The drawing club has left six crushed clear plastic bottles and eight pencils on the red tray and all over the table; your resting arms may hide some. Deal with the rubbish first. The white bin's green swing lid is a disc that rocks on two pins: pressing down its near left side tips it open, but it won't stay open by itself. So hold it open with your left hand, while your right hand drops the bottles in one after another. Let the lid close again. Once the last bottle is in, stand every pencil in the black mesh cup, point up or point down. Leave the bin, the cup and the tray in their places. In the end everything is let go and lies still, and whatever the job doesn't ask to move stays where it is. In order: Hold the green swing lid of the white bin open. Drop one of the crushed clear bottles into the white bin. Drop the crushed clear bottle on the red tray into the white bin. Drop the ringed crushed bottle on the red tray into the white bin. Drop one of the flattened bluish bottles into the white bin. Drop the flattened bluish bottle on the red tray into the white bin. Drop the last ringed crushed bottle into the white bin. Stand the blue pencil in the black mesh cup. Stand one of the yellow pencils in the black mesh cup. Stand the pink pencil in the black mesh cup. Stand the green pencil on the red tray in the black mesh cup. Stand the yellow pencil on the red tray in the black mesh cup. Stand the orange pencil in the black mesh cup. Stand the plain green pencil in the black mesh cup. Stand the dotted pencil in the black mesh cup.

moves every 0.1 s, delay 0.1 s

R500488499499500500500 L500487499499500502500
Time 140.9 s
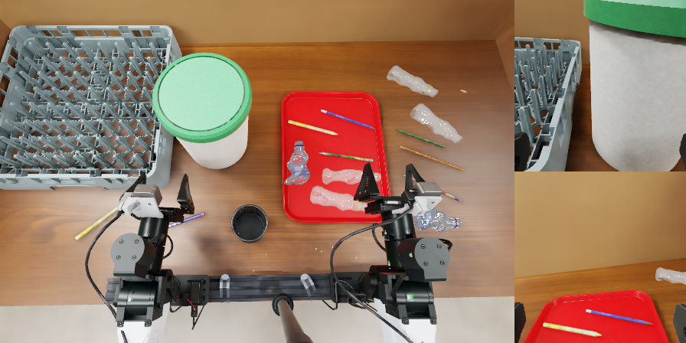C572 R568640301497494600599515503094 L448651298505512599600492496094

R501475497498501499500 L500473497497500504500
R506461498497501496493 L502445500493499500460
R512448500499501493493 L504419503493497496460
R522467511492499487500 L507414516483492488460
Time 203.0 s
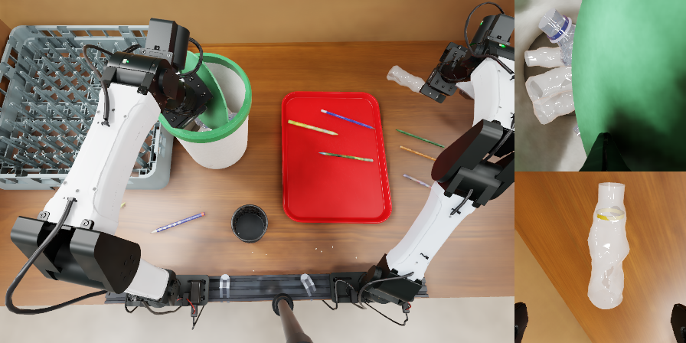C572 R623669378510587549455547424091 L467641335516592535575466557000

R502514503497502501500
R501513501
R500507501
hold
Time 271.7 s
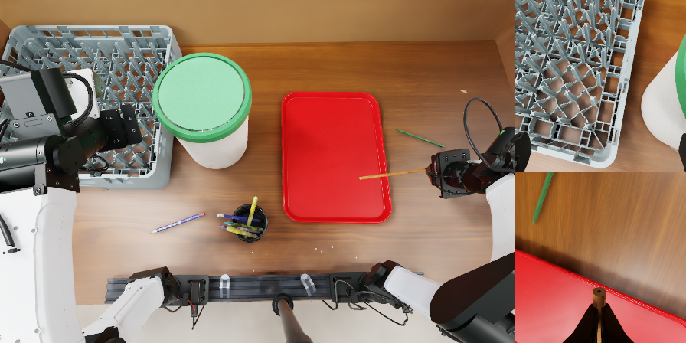C572 R603666306499590543520543412004 L427624316486578561597499523093

R419463484526461489496
R419463483526461489496
R421464482526464489496
R423466480525466490496
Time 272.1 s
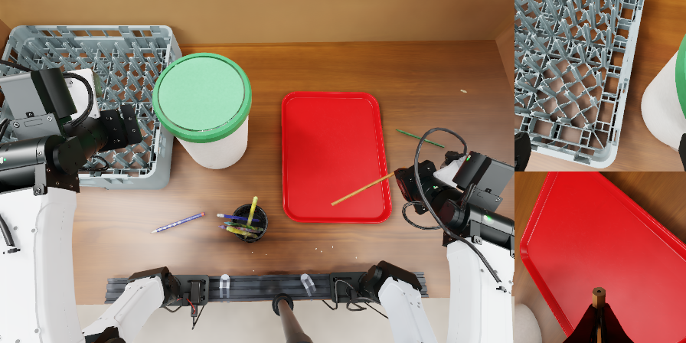C572 R573652300486573567561560448004 L427624316486578561597499523093

R425466479524468491496
R428466480524470491496
R432461481526471490496
R436459481528472488496
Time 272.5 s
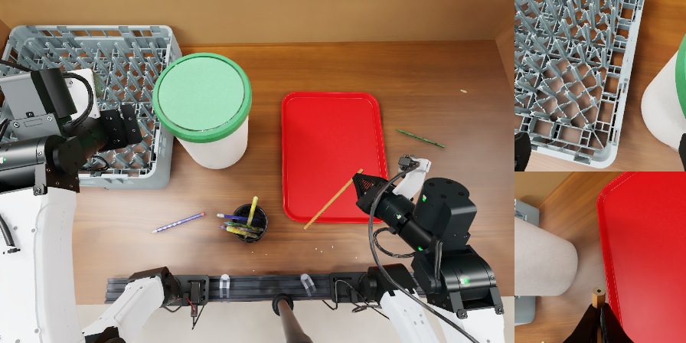C572 R547640294462555574578563494004 L427624316486578561597499523093

R437464484527474487496
R436467487527475485496
R436467489528475484496
R435462489531474485496
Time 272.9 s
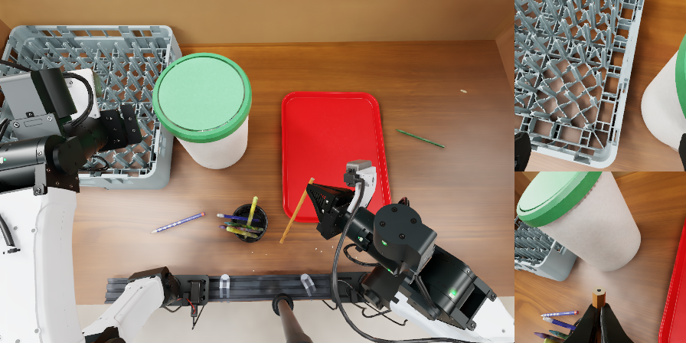C572 R517631285437541566576547544004 L427624316486578561597499523093

R435456485533470487496
R434456481533467488496
R441464481531468489496
R448472480528469490496
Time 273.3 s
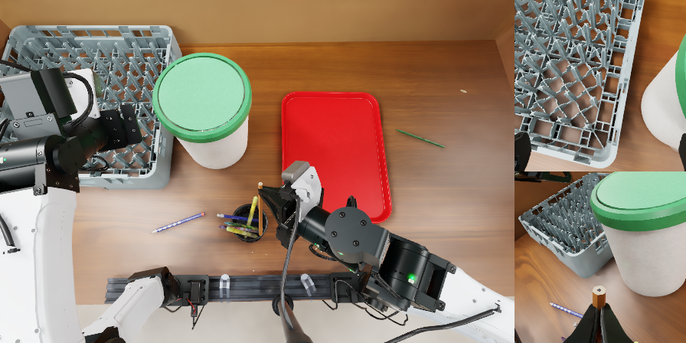C572 R497623282424534556564524573004 L427624316486578561597499523093

R466499481522475492496
R480516481517479495496
R500531483512487498496
R513542484508492500496
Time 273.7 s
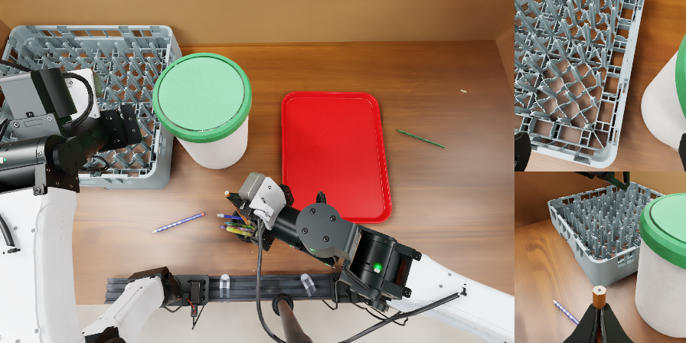C572 R486625278416530544548504588004 L427624316486578561597499523093

R516542486506495502496
R513542488504496502496
R509539491502496499496
R507532492502497499496
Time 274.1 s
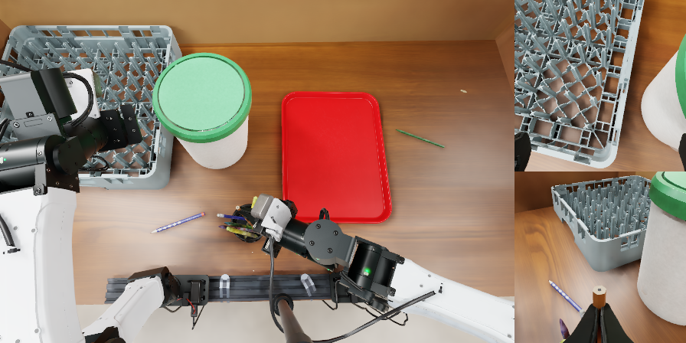C572 R491643275414528543545500589004 L427624316486578561597499523093

R503515496501498500496
R501508499499499499496
R500502499500499499530
R500499499500499500530
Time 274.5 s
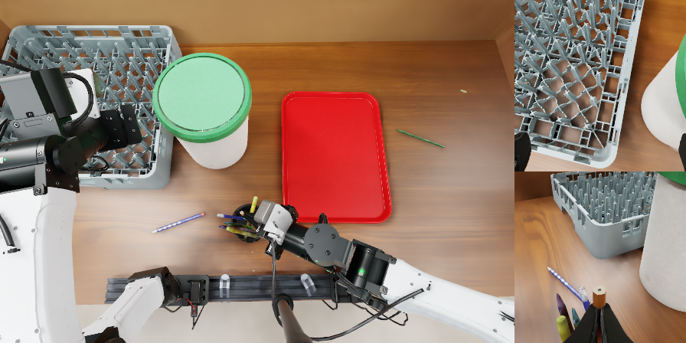C572 R492647274414529543544500590009 L427624316486578561597499523093

R500498498500499500519
R500498498
R499497498
R499496498
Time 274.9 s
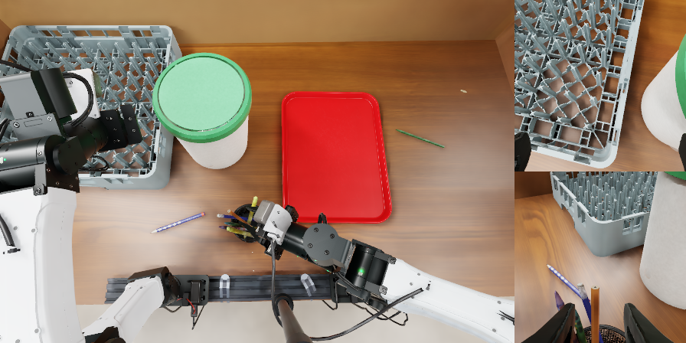C572 R492648274415530542544500590033 L427624316486578561597499523093

R499496499
R499496499
R499495499
R499495499
R499495500
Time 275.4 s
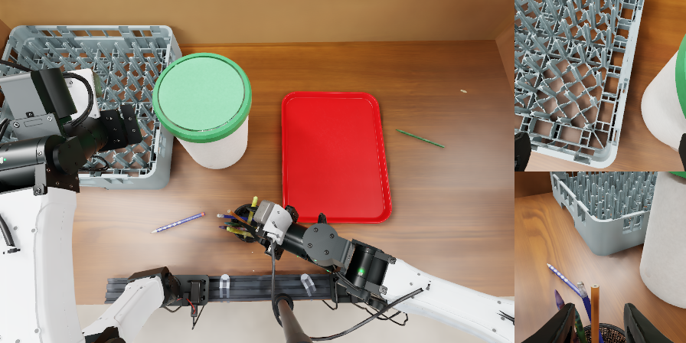C572 R492648274415531542544500590033 L427624316486578561597499523093

R499495500
R499495500
R499495500
R500496500
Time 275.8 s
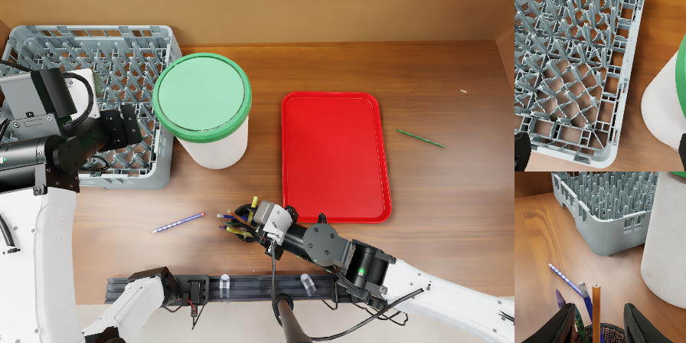C572 R492648274414530542544500590033 L427624316486578561597499523093

R499496501
R499497501
R499498501
hold
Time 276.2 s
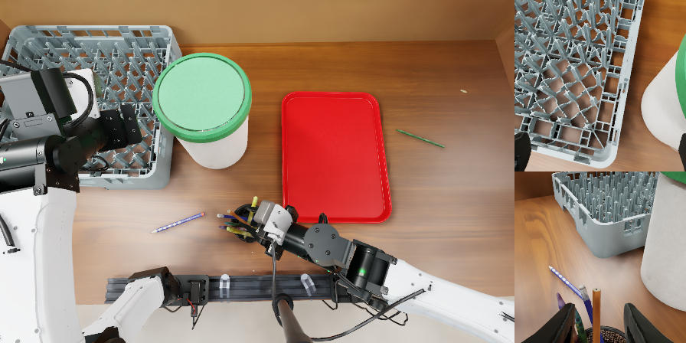C572 R492647274414529542544500590033 L427624316486578561597499523093

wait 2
R513492496500501501500
R526483492499502502500
R543484497494509506500
R553493506488516508500
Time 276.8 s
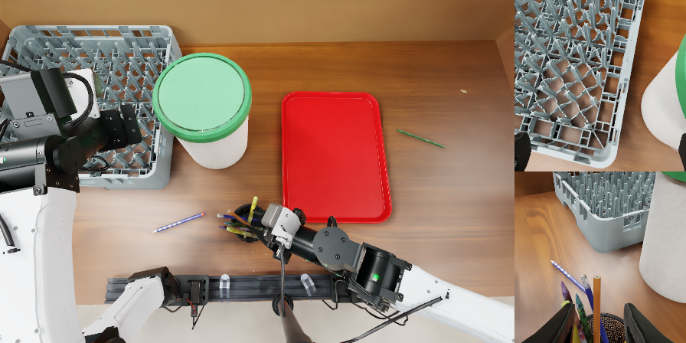C572 R497645272415531542545501590033 L427624316486578561597499523093

R563511521479527510500
R568526530472533512500
R570534535468537515500
R570535534466537517500
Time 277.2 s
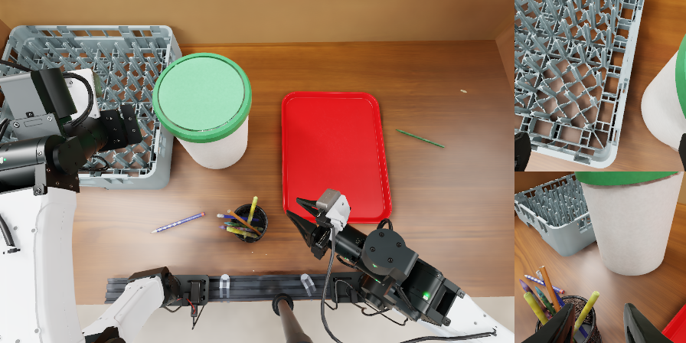C572 R520642280428530562569520570033 L427624316486578561597499523093

R567534532465536518500
R564536530464535518500
R562534529465533520500
R562528530468533521500
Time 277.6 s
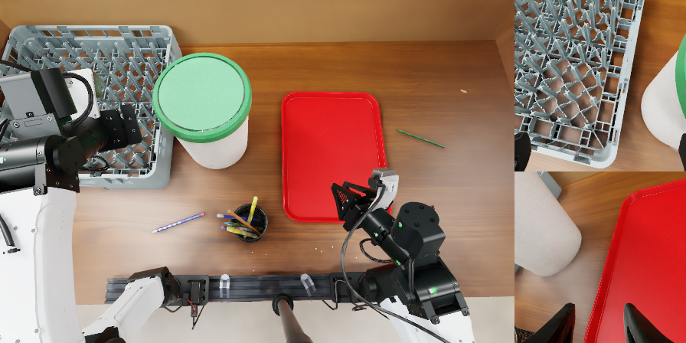C572 R547653294459547578586548517033 L427624316486578561597499523093

R566524532471535520500
R569524533473536518500
R572525533473539517500
R573526532472540516500
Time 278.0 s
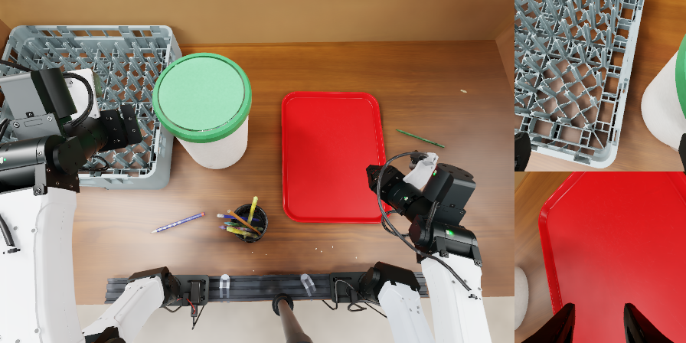C572 R571662306479568570571560463033 L427624316486578561597499523093

R576528531471542515500
R579529530470544513500
R580531528469546513500
R581532527469547512500
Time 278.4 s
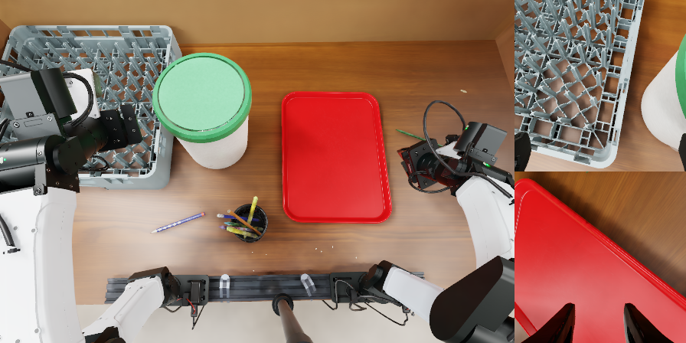C572 R595670318491586550537549421033 L427624316486578561597499523093

R580531526470547510500
R579531525470546509500
R569527521474541507500
R560525517478536505500
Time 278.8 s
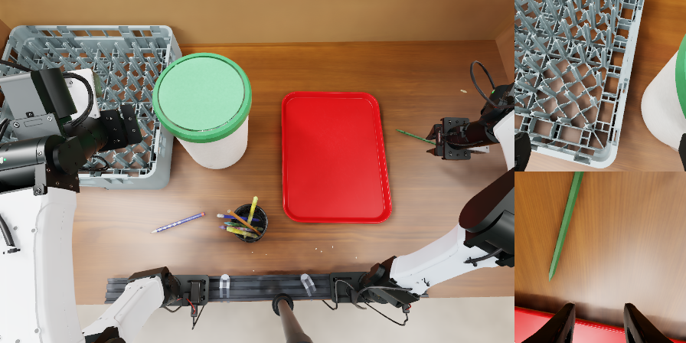C572 R619679329493598520492520402033 L427624316486578561597499523093

R543515514484527503500
R532508515489521501500
R519506507493513500500
R511508501495508499500
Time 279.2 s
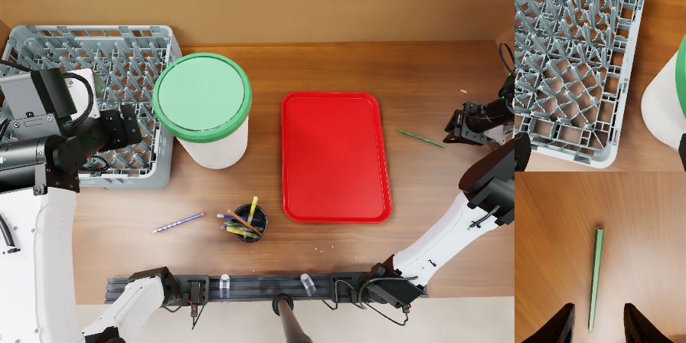C572 R633681337492599508467505406033 L427624316486578561597499523093

R505511493494505500500
R504513491494504500500
R503514491494503500500
R503515491494503500500
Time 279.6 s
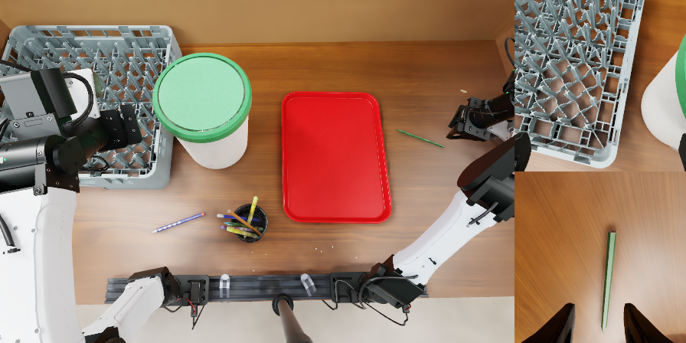C572 R634680338493599508464505407033 L427624316486578561597499523093

R502513492495502500500
R501508494497502500500
R500504495
R499503496
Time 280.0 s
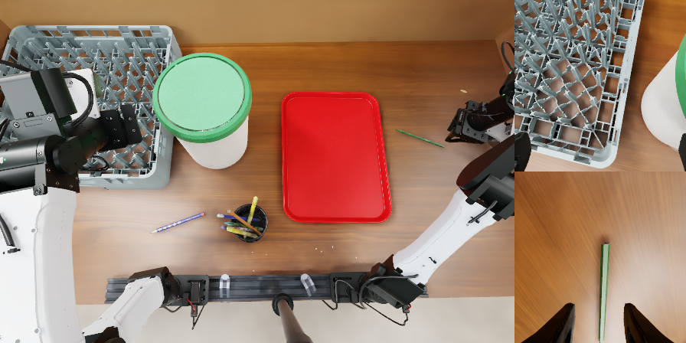C572 R635682337493600505462502407033 L427624316486578561597499523093

R498503497
R498501498
R499500500
hold
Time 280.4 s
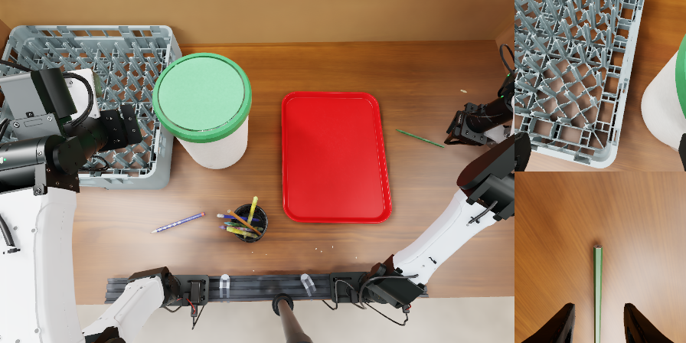C572 R634684336493600503462500408033 L427624316486578561597499523093

R500497501
R500497501
R500497501
R501496502
R501496502
R500514502500500500500
R501531502
R498539499498500502500
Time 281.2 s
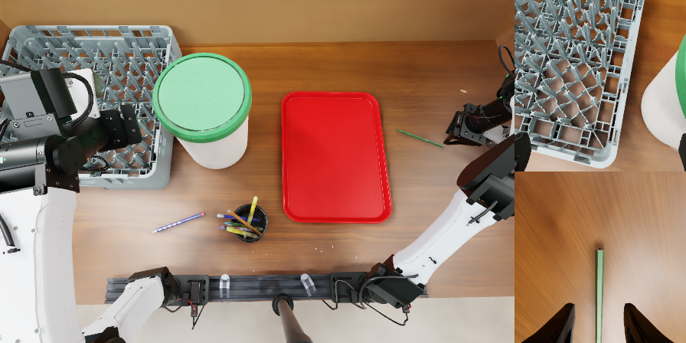C572 R635685337494600504462502408033 L427624316486578561597499523093

R496541496496500503500
R497530497497500503500
R498520498498500502500
R498512498
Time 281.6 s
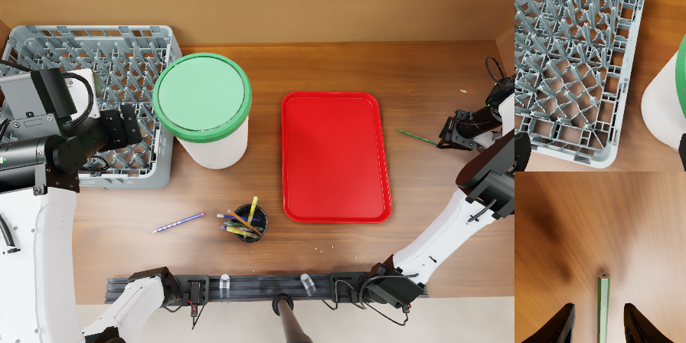C572 R635693337493600504462501408033 L427624316486578561597499523093

R498510499
R497510498
R498509498
R498509498
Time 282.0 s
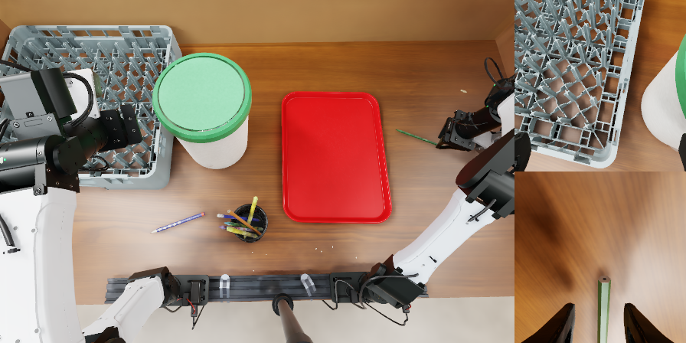C572 R635694337494600504462502408033 L427624316486578561597499523093

R498509498
R498508498
R498508498
R498507499
R499504499
hold
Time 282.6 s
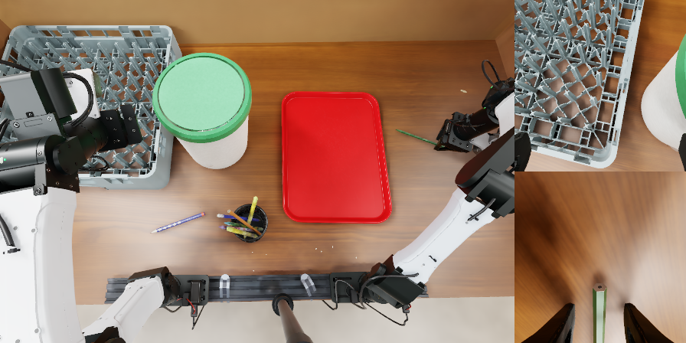C572 R635696336493600503462500408033 L427624316486578561597499523093

hold
hold
R500499500500500500480
R500499500500500500480
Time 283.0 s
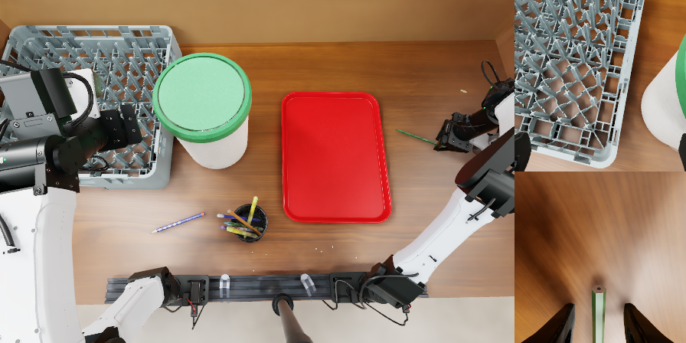C572 R635696336492600503462500408028 L427624316486578561597499523093

R500499500500500500477
R500499500500500500486
R500499500500500500494
R500499500500500500494
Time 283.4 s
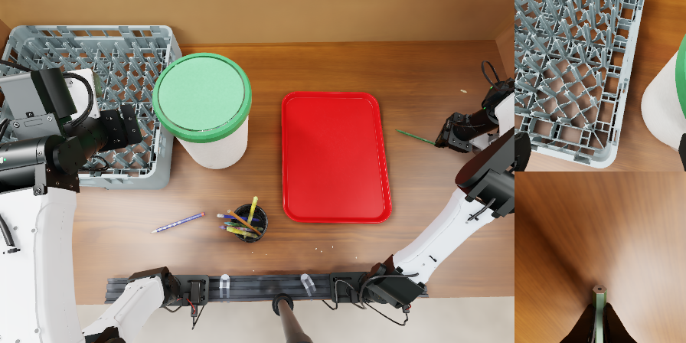C572 R635696336492600503462500408006 L427624316486578561597499523093

R500499500500500500494
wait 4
R501477501502499498494
R501454501504497497494
R485443499509489494494
R473432502517480491494
R451430492522469488494
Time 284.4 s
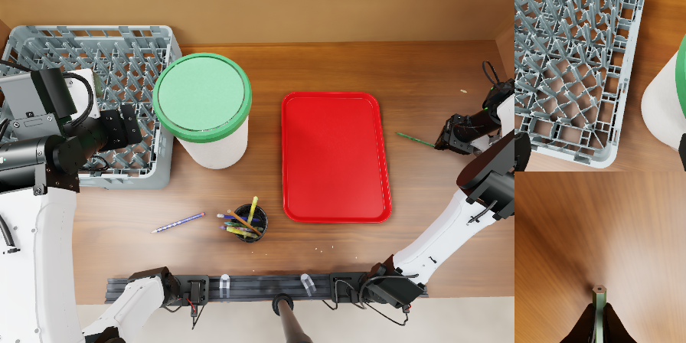C572 R631689332493600504466501406006 L427624316486578561597499523093

R433439485523461487494
R421450477522456487494
R420456474522454487494
R422458473523453486494
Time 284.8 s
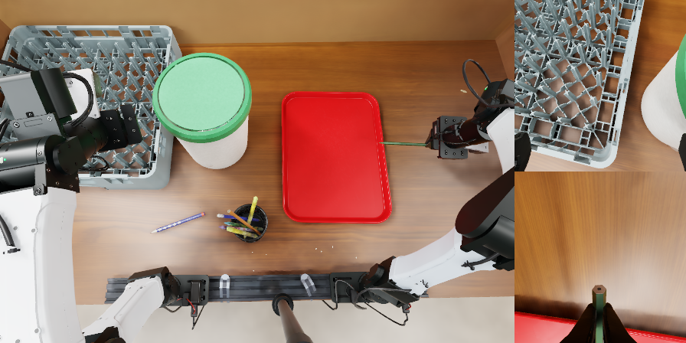C572 R612675326500597524500524403006 L427624316486578561597499523093

R422459474524453486494
R422459474524453486494
R421460474525454486494
R423462473525455486494
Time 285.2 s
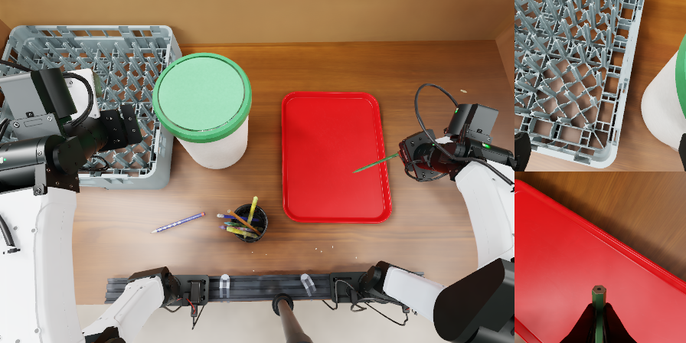C572 R587664316496589545546542422006 L427624316486578561597499523093

R425463472525456486494
R426464472526458486494
R425464471527459487494
R426465470527460487494
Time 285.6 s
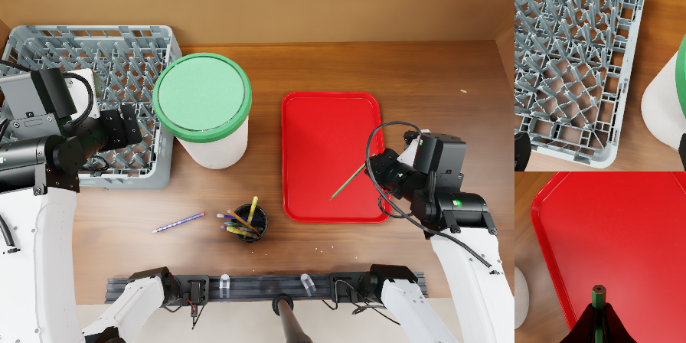C572 R556651305476573564582550472006 L427624316486578561597499523093

R429466470527462488494
R432466470528464488494
R434466470529465489494
R433471472529466489494
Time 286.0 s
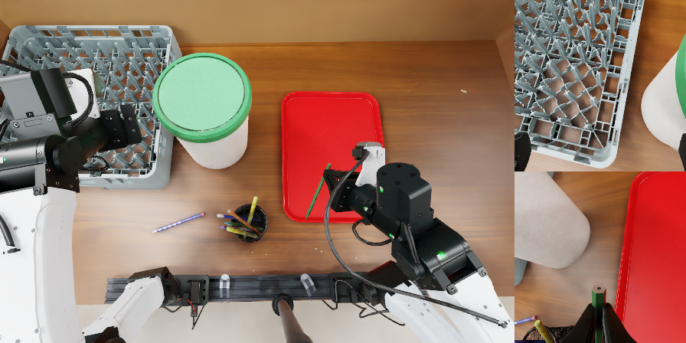C572 R532641295453559566587545521006 L427624316486578561597499523093

R432476474528467488494
R433480473530467489494
R433482472531467490494
R442485471530468494494
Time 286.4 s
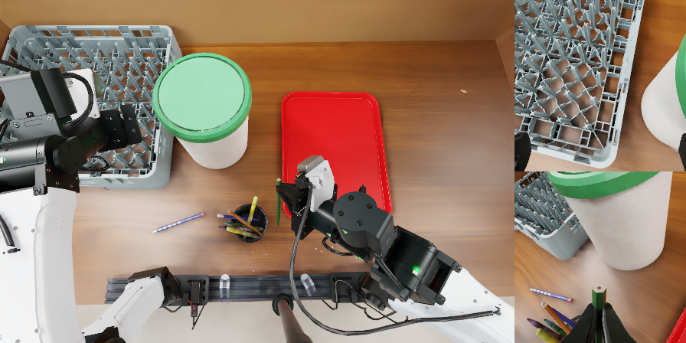C572 R506633285430544557571528565006 L427624316486578561597499523093

R449491470528470496494
R467509474523476497494
R479529476517480497494
R497548481511488496494
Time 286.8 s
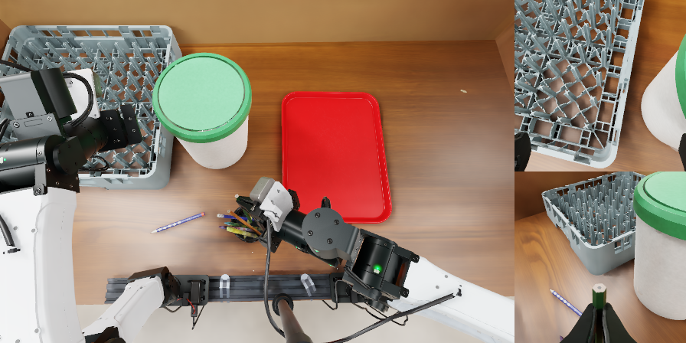C572 R489633277416531544548505588006 L427624316486578561597499523093

R506556484507492497494
R512557486504495497494
R512554488502496498494
R509542490502497499494
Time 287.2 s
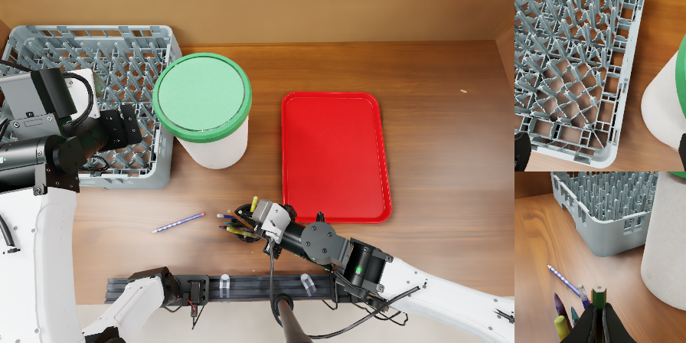C572 R491650274414530542544500590006 L427624316486578561597499523093

R507532491501498499494
R504510496501499501494
R502493500501500503494
R499487500502500504528
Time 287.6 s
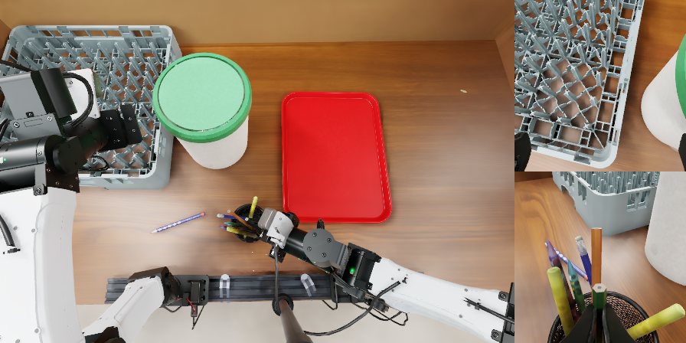C572 R494661273415532541543500590006 L427624316486578561597499523093

R499486499502500504528
R499488499502500504519
R499488499502500504500
R498489499502499504500
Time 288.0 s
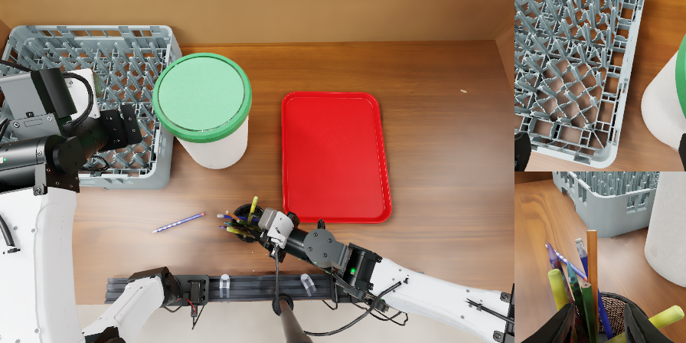C572 R494660273414531541543500590033 L427624316486578561597499523093

R498489499502499504500
R499491499501499503500
R499494499
R499496499
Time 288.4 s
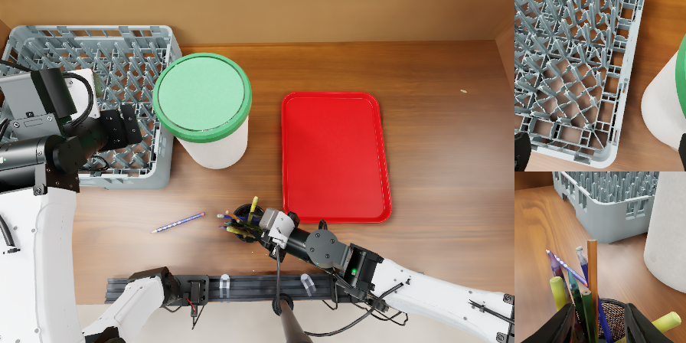C572 R494658273414528542543500590033 L427624316486578561597499523093

hold
hold
R508487495501500501500
R517475489
R509459486504498500500
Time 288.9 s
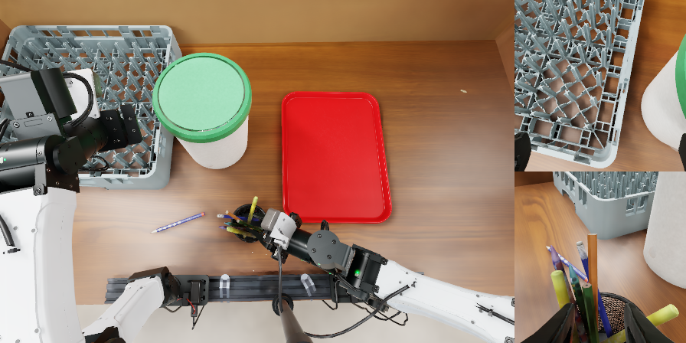C572 R496658272414531541543500590033 L427624316486578561597499523093

R495450485505496497500
R466452491505493488500
R446462495505492479500
R427480497505487471500
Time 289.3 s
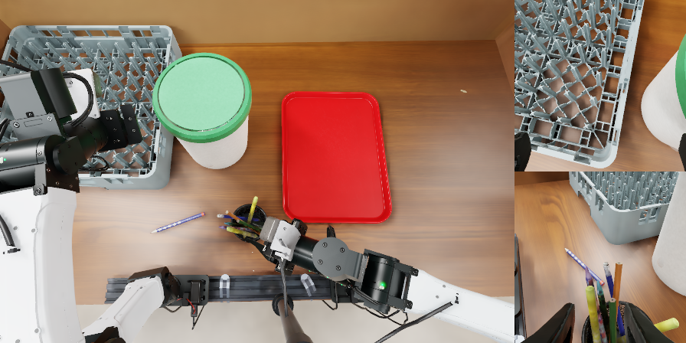C572 R490644265416542533534495594033 L427624316486578561597499523093

R420492497505482469500
R422509501506478469500
R423521502505475471500
R433542505504474471500
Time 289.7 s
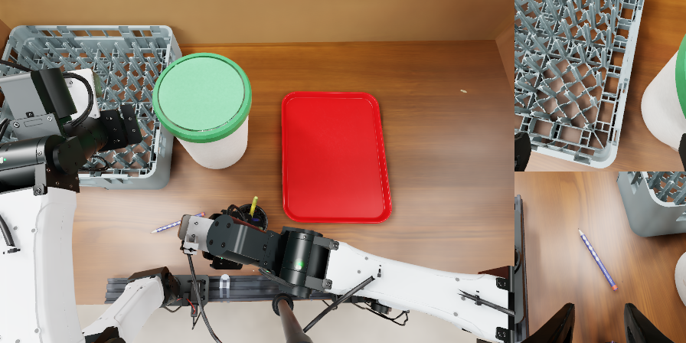C572 R469647266433571522516485598033 L427624316486578561597499523093

R439554507503474472500
R447561508502475474500
R452563509502476477500
R461558508501478481500
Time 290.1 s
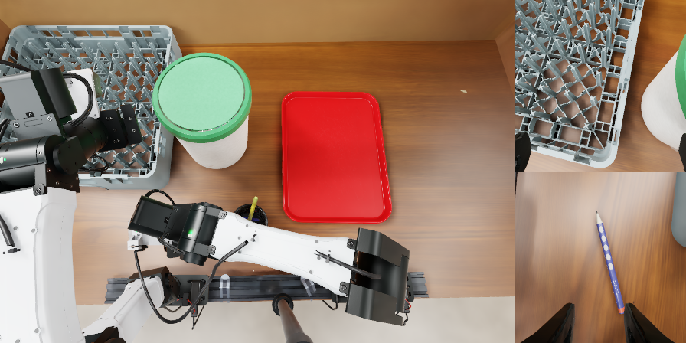C572 R449669269462592507484486598033 L427624316486578561597499523093

R468552507501481484500
R474533506501486491500
R478518506502490496500
R486507504502493499500
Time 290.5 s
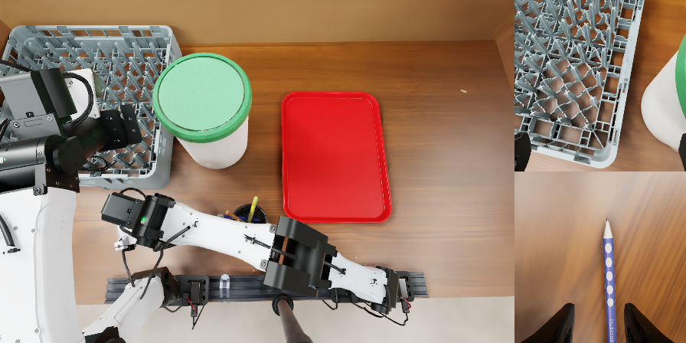C572 R441681271475597503470489595033 L427624316486578561597499523093

R492504502501495500500
R498507501501497498500
R500510500500498497500
R499511501
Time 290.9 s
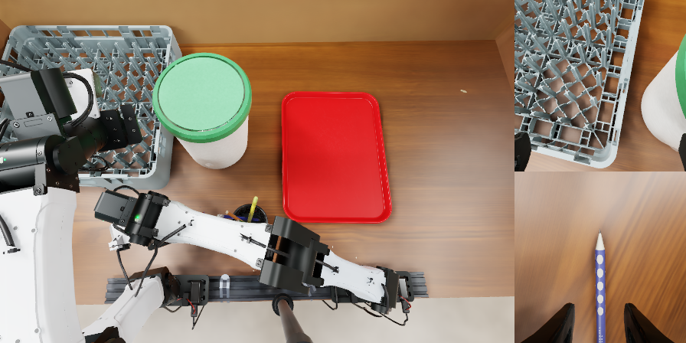C572 R439680271473596503467488594033 L427624316486578561597499523093

R499512501
R501511500
R501506500
hold
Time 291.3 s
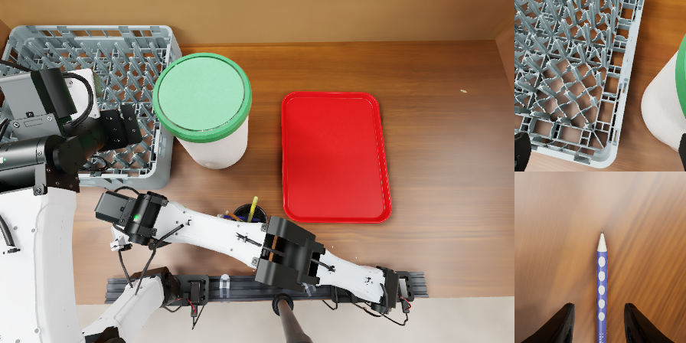C572 R439683271476597503466489593033 L427624316486578561597499523093

hold
hold
hold
hold
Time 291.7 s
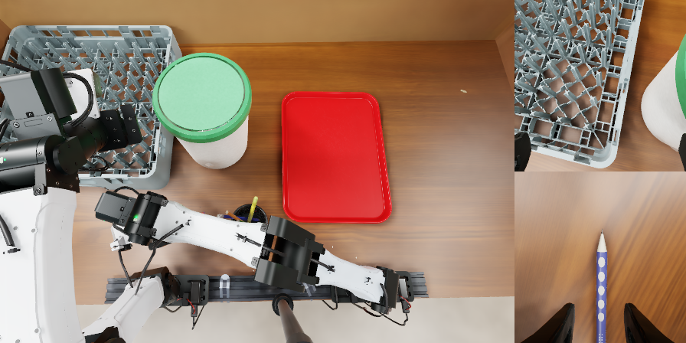C572 R439683271476597503466489593033 L427624316486578561597499523093

R495516500
R490532500499500498500
R489540500499500497500
R491540498499500496500
R493521498
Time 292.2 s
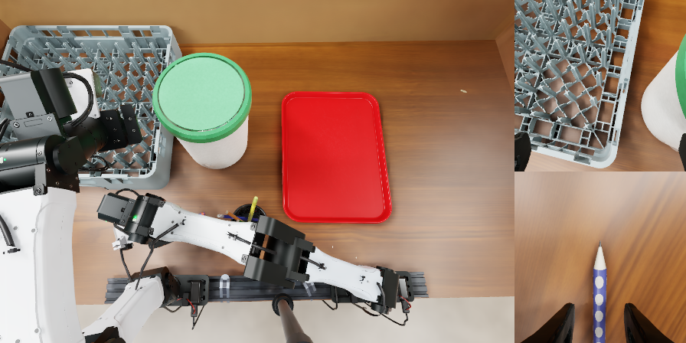C572 R436692272478598502465490593033 L427624316486578561597499523093

R492503499
R495497498
R497500497
R500503496
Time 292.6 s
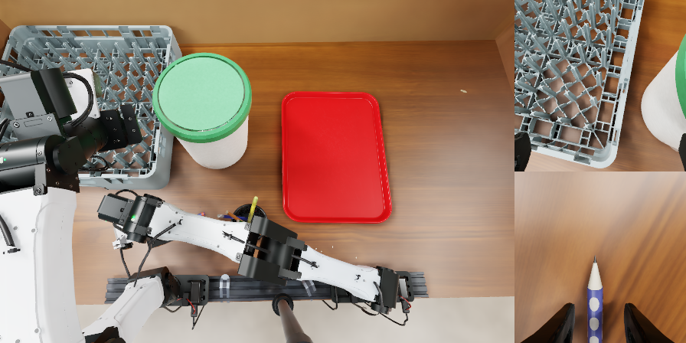C572 R435695273478598502465491593033 L427624316486578561597499523093

R499503496
R500503496
R500503497
R500502498
hold
